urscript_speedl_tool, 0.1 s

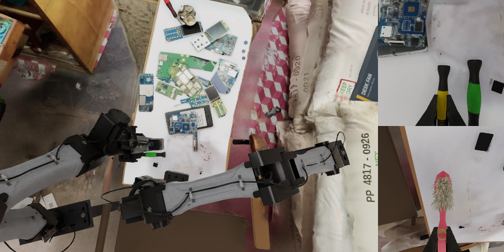R -19 796 5, 17 96 21, 16 -23 96, 11. L -122 803 133, 56 81 18, 2 20 -98, 12. Camera 829, 1 97 23, 100 -1 0

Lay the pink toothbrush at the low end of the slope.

speedl(in_tool([0.052, -0.001, 0.024, -0.01, 0.04, -0.08]), a=5) # right
rq_move(255) # right
speedl(in_tool([0.000, 0.000, 0.000, 0.00, 0.00, 0.00]), a=5) # left
rq_move(255) # left
